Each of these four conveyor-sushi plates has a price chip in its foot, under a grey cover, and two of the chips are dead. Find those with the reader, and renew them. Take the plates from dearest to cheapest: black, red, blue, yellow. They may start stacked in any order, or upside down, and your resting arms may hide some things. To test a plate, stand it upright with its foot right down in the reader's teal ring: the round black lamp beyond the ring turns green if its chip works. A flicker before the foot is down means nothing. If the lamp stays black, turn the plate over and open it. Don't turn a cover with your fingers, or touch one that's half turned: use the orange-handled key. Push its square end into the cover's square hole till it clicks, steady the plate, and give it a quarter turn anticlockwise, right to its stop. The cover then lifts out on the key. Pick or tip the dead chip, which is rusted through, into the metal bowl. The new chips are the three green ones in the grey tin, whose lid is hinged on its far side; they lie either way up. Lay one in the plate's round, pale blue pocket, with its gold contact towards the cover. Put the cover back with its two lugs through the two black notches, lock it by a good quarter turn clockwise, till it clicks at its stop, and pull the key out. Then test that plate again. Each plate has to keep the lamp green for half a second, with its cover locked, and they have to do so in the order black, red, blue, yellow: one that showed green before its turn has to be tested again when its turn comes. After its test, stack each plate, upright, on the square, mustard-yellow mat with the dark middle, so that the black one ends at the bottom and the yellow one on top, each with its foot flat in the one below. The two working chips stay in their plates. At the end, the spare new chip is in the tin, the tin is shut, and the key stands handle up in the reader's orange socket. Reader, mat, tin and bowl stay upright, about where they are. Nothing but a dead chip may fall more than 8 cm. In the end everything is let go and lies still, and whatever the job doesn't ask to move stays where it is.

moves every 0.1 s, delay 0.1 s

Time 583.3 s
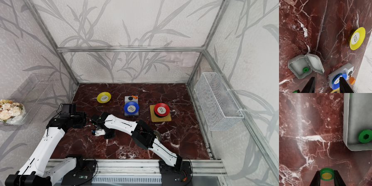C551 R447721323501600500492501600023 L405693343504585553502447585037

R501501498 L491502495495496503500
L494502495497497502500
L495502496497498501500
L496503496497498501500
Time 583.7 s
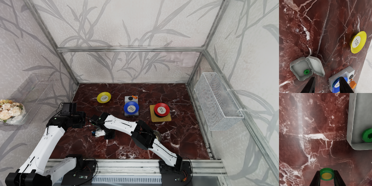C551 R447721322503600499491501600023 L404693343502585552501448585037

L496502496497498501500
L497502497498498501500
L497501498
L498501499
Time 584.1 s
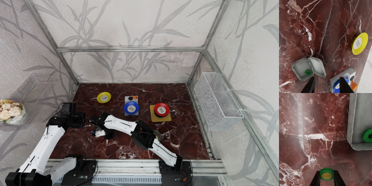C551 R447721322502600499491501600023 L403693342501587550501450587037

hold
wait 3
R500508500
R500515500
R500521500
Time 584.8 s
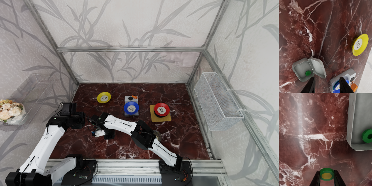C551 R446722322502600500491501600023 L403693342500587550500450587037

R501524500
R501520500
R501516500
R501513500
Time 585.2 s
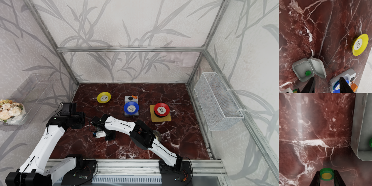C551 R447727322502600499491501600023 L403693342500587550500450587037

R501512500
R502510500
R502508499
R503507499
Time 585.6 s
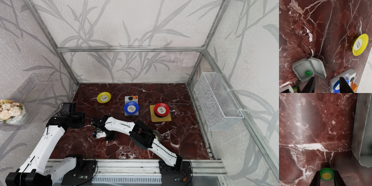C551 R446729322501600500491500600023 L403693342500587550500450587037

R503507499
R504506499500500498514
R504506499500500498513
R504505499500500499509
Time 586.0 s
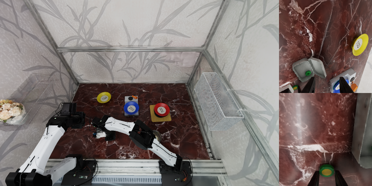C551 R447730322502600500491501600035 L403693342500587550500450587037

R503504499
hold
hold
hold
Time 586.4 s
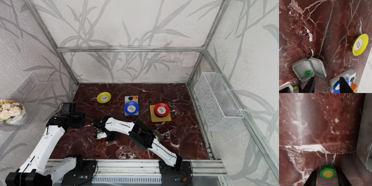C551 R447731322503600499491501600035 L403693342500587550500450587037

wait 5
R501494500
R501488500
R500480500
R499472500
R498464501 L510501507500506503500
R498461501 L520502514501513505500
R514466502501504502500 L529504521502519508505
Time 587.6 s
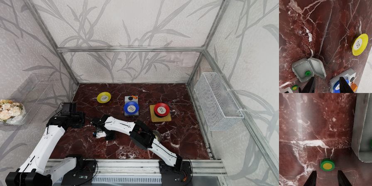C551 R446725322502600500491501600035 L405694343502587549504451587037

R530473504502509503500 L531501526503522510505
R542476507503513505500 L527498526505520510505
R539472514506516510500 L522495526506518509500
R532470521508518513500 L520493524506516509500
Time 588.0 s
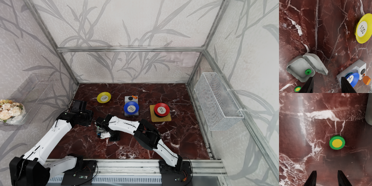C551 R461723320506600498498502600035 L415697348506587549526452584043

R518474519508514513500 L514493519505512507500
R518478518507514512500 L515494518505513507500
R523481516507515511500 L516495518504513507500
R533480516507517511500 L520496520504515508500
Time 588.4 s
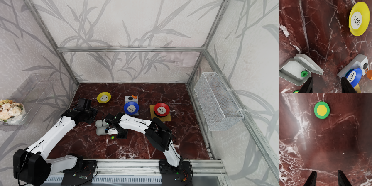C551 R473720323500600503513497599035 L420697353507586550541452578043

R525478516507514510500 L517495518504513507500
R523477517508514511500 L516495517504513507505
R524479517508515510500 L517495518504513507505
R535481516508516509500 L520496520504515507500
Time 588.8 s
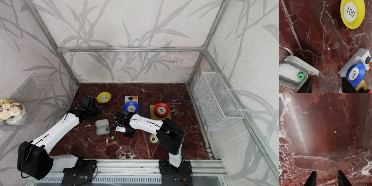C551 R482717325496600507524494597035 L425698357509586550551453572047

R527481516508514508500 L517496517504513506500
R526481516508514509500 L517496517504513506500
R528482516509515509500 L519496518505514507500
R537482517509516508500 L522496521505515508500
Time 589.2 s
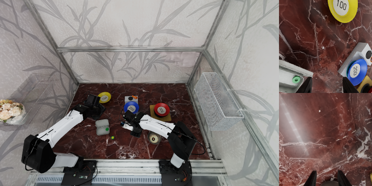C551 R494715328493599512537491593036 L430699361511586550562455564047

R529482516508514507500 L518497517504513507500
R527482516509513507500 L517496517505513506506
R530484515509514507500 L518496518505514507506
R539484515509516507500 L522497520505516507500
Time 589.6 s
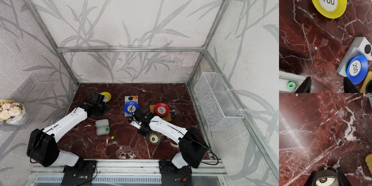C551 R508713331492598519551488585036 L436699365513585550573457553053

R530483515509514506500 L519497518505513506500
R529483515509513506500 L519497517505513506500
R531485515509513505500 L520497517505514507500
R539485515510515505500 L524497520505516507500
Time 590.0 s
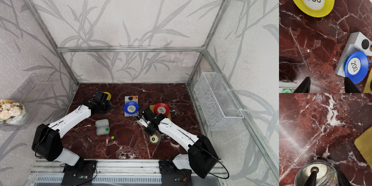C551 R518711333492597525562485577036 L441700369515585551580460544053

R531484513509511505500 L519498517504513506500
R530484514510510504500 L519498517504513506511
R533485514510511503500 L520498517504514507511
R539485514510513503500 L524498519505516507506
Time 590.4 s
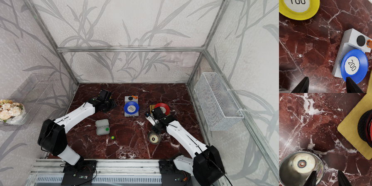C551 R530709336494595531573482567036 L446700374516585551587463533063

R530485513510510503500 L520499515504514506500
R530485513510509503500 L520499515504514506500
R532485514510509503500 L522499517504515506500
R540484515511512503500 L527499519505517507500
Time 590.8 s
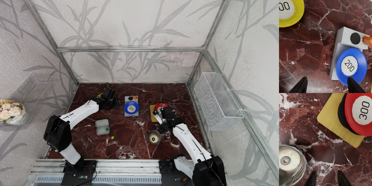C551 R542707338499593537581479555036 L451701378518584551592468521063

R526485513510507503500 L521500514504514506500
R522485512510506503500 L525501516504517507500
R522486513510506503500 L530501521506520508500
R517486512510505503500 L538502526507524509500
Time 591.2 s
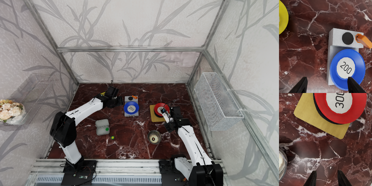C551 R554705340504591541588477542036 L459701385521583552596474503063

R508487510509502502500 L540505525506526510500
R499488509507498502500 L540505525507527511500
R497489508507498502500 L539504524507527511500
R497489508506499502500 L528503515504521509500
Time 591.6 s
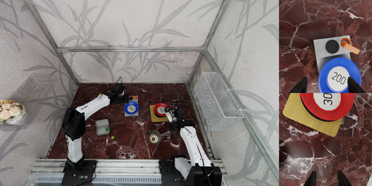C551 R555705340504590543588477542036 L469702393525582552597482482063

R497489508506499502500 L524505511503519508500
R498490507506499502500 L521505509502517508500
R499491505504500502500 L522506510502516507500
R500494504503500501500 L521507507502514506500
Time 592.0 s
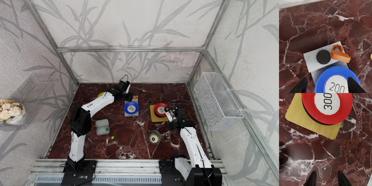C551 R555703341502588547588476542036 L475702398527581552594490467063

R501497502 L518508504501513506500
R501497502 L515507503500511505500
R501498501 L515506504500510504500
R501498501 L514506503500509504500
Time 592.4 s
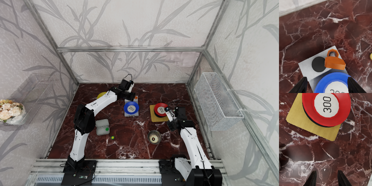C551 R555703342501588547588476541036 L478703400528581551591494459063

R501498501 L514507502500509504500
R500498501 L514507501500509503500
R500498501 L513507501500508503500
R500498501 L510506500499506502500
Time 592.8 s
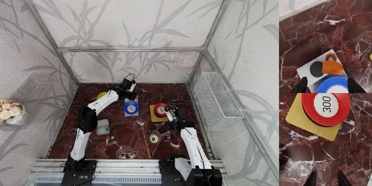C551 R555703342502588547588476541036 L481703402529581551588497453063

L508506499499505501500
L507506497499504501500
L507506497499504501500
L506506497499503501500
